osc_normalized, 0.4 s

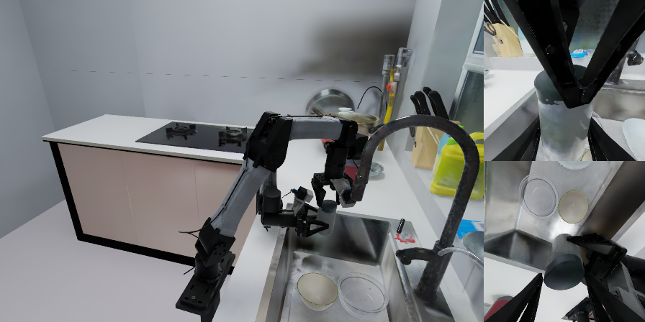R 291 -19 127, -3 0 -100, -88 -48 3, 63. L 281 -22 57, 98 21 0, 21 -98 -2, 61. Camera 258 -831 604, -27 87 -40, 95 30 0

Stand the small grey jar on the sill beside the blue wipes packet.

[0.030, -0.171, 0.203, 0.071, -0.132, 0.161, -0.56, -0.001, 0.011, -0.025, 0.045, 0.010, 0.013, 0.55]
